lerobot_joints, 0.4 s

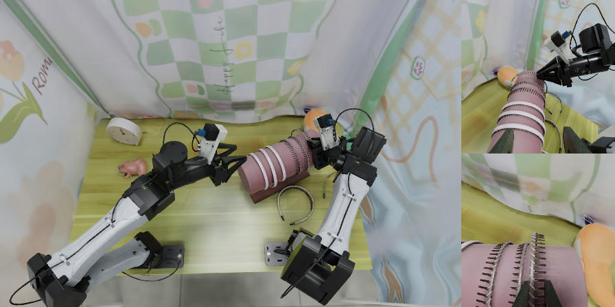R joints -33 63 53 -42 -44 -42, 293 -278 225, 75 36 -56, 43 -90 0, 15. L joints -43 55 48 -6 20 -14, 209 -49 325, 43 -88 -21, -82 -47 31, 47. Camera -111 -38 954, 46 1 -89, -2 -100 -2
{"right_j1.pos": -32.5, "right_j2.pos": 63.4, "right_j3.pos": 52.9, "right_j4.pos": -41.6, "right_j5.pos": -44.3, "right_j6.pos": -41.6, "right_grip.pos": 17, "left_j1.pos": -43.3, "left_j2.pos": 54.8, "left_j3.pos": 48.4, "left_j4.pos": -6.3, "left_j5.pos": 20.2, "left_j6.pos": -14.2, "left_grip.pos": 51}

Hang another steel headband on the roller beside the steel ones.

{"right_j1.pos": -32.4, "right_j2.pos": 63.6, "right_j3.pos": 50.5, "right_j4.pos": -39.8, "right_j5.pos": -43.0, "right_j6.pos": -40.9, "right_grip.pos": 0, "left_j1.pos": -43.3, "left_j2.pos": 54.8, "left_j3.pos": 48.4, "left_j4.pos": -6.3, "left_j5.pos": 20.2, "left_j6.pos": -14.2, "left_grip.pos": 52}
